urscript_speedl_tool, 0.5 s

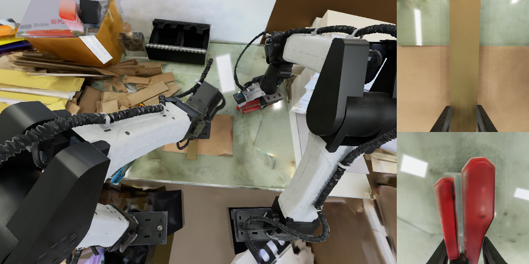R 226 550 348, 1 100 -2, -32 2 95, 39. L -10 540 240, 4 93 35, 100 -1 -8, 29. Camera 569, 0 92 39, 100 0 0

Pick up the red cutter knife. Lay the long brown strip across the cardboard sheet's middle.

speedl(in_tool([0.000, -0.001, 0.000, 0.00, 0.00, 0.00]), a=5) # right
rq_move(93) # right
speedl(in_tool([-0.006, -0.003, 0.001, 0.02, -0.03, 0.02]), a=5) # left
rq_move(136) # left
